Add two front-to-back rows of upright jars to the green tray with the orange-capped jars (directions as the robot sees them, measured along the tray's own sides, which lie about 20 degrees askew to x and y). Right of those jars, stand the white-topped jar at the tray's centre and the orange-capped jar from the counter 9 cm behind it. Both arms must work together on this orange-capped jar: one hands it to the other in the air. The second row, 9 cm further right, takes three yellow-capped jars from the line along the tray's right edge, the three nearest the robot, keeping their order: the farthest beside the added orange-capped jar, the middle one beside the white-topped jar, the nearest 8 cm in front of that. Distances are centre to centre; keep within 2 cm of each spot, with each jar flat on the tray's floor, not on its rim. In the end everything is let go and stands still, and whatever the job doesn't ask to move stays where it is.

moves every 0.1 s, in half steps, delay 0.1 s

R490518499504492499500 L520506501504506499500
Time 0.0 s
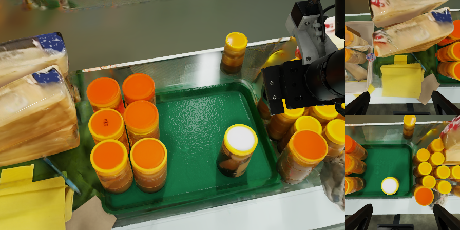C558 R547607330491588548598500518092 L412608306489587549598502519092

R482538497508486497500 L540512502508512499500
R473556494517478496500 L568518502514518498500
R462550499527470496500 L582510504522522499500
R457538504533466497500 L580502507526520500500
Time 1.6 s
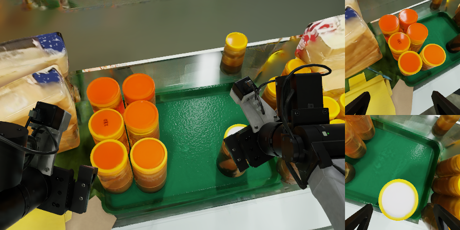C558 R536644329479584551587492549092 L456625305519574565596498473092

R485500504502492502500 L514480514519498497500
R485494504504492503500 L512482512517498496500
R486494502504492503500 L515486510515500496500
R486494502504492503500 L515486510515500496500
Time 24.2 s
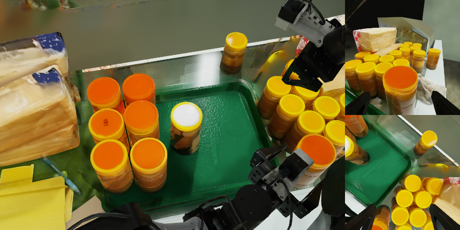C558 R559623356468587536562491578081 L563646315578503562562499422091

L483608490494498513500
L489618492492498513500
L489626492492498517500
L489618492492498517500
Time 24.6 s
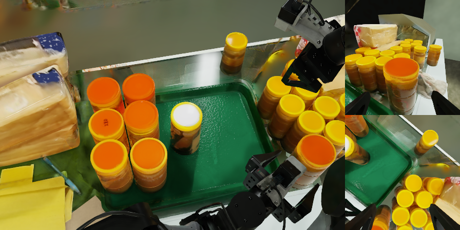C558 R559623356467588536562491578081 L562652314578504563563499422091

L489604492492500515500
L489594492492500513500
L489590492492500513500
L489590492492500513500
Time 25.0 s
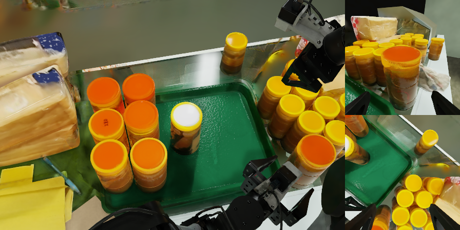C558 R559623356467588536562491578081 L562658314577506563563499423091

L491588493492500513500
L491588493492500513500
L491584493492500513500
L491576493492500511500
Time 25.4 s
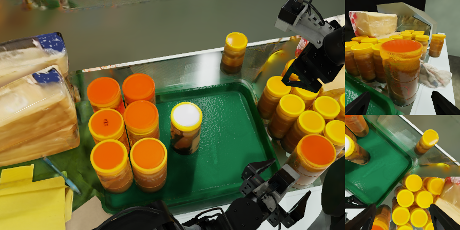C558 R559623356467588536562492578081 L562662314577507563563500423091

L491568495494500511500
L491564495495500509500
L491564495494500511500
L491566495494500511500
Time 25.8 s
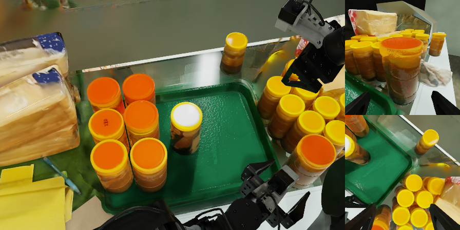C558 R559623356467588535562492578081 L562663314577507563563500423091

L491560495494500511500
L493540495495500507500
L495518495
L495510495
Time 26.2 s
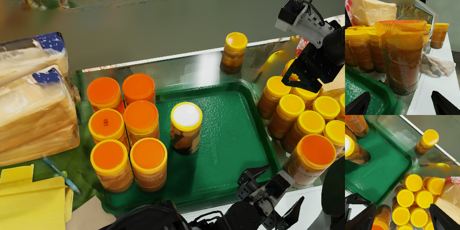C558 R559623356467588535562492578081 L561669314577512563563501423091

L496508497
L498504498
hold
hold
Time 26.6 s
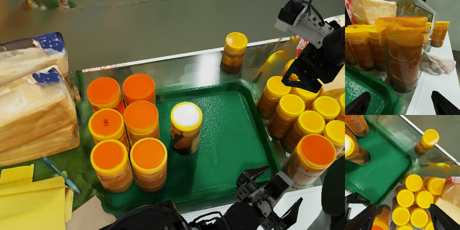C558 R559623356467588535562492578081 L561670314577513563563501423091

hold
L516492512500500498500
L533482525503500496500
L551474538503500494500
L556472544503500494500
L548482543
L537496536499502504500
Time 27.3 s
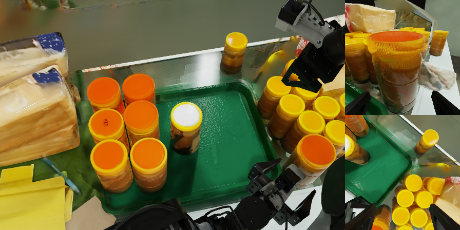C558 R559623356467588535562492578081 L568665317577506563563499422091

L528504532
L524508532497502506500
L520508533497500506500
L520506531
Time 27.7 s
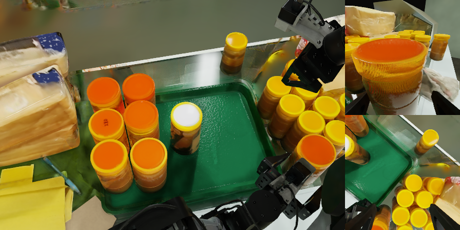C558 R559623356467588535562492578081 L572664320577505563563499423091

L518506529499500506500
L518504529
L516504531
L512506528497502506500
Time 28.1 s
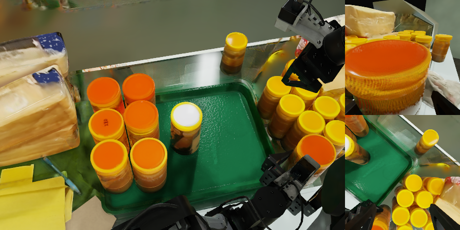C558 R559623356467588535562492578081 L575665321577505563563499423091

L507506525497502506500
L505504521499502506500
L506504517499502506460
L506504517499502504460
